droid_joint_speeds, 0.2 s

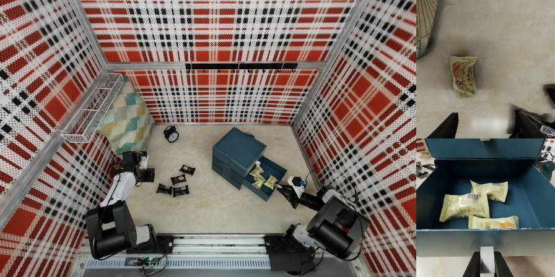R joints -45 77 32 -57 -67 -102, 218 -301 112, 61 70 -37, 75 -66 -1, 13. L joints 16 77 46 -33 7 14, 301 369 86, 46 -1 -89, 0 -100 1, 61. Camera -120 49 895, 64 0 -77, 0 -100 0

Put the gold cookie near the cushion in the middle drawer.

[0.00, 0.00, 0.00, 0.00, 0.00, 0.00, 1.00, 0.17, 0.15, 0.07, 0.04, 0.07, 0.14, 0.30]
